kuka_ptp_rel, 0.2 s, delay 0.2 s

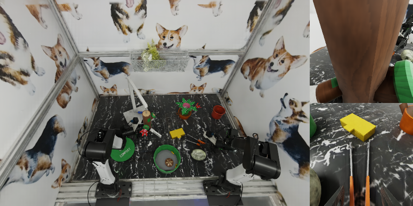R joints -23 88 28 -17 -55 -76, 261 -260 37, 43 71 -56, 87 -49 4, 54. L joints -6 104 29 65 63 8, 336 118 134, 35 -93 -7, -93 -36 0, 50. Camera -129 70 893, 66 -1 -75, -2 -100 -1

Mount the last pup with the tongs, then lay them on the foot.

R: PTP_REL {A1 1.04, A2 0.91, A3 -0.69, A4 2.56, A5 0.18, A6 1.27}
R: GRIP(55.5)
L: GRIP(39.4)
